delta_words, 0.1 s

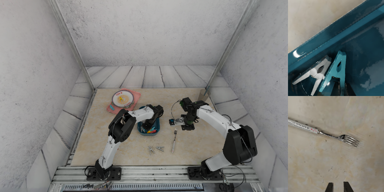R 261 757 387, -8 100 0, -1 0 100, 15. L 14 857 446, -17 98 10, 54 1 84, 3. Camera 879, -1 74 67, 100 1 0

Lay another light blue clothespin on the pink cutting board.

R right 0 tipaway 0 close 1 L right 6 up 47 near 4 tipaway 0 close 3
